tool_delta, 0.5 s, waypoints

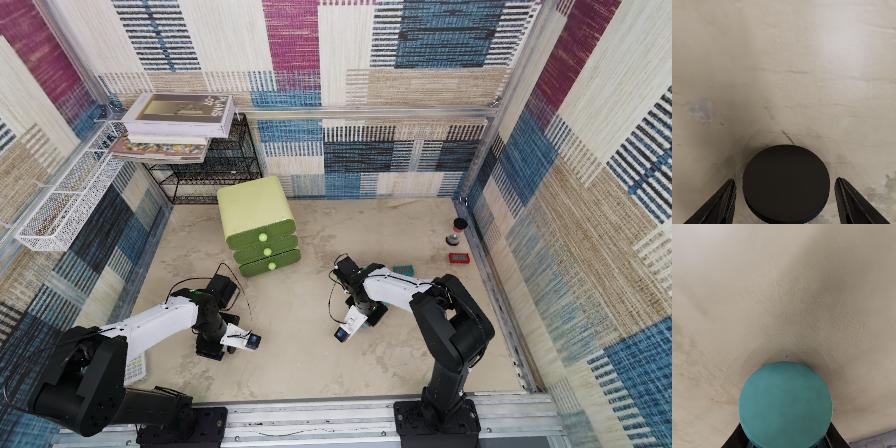R 91 881 373, 11 99 11, -72 1 69, 35. L -309 880 290, -1 100 -1, -22 -1 -98, 70. Camera 904, 0 78 63, 100 0 0

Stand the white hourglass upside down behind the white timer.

R500500500500500500465 L500501500500500500458
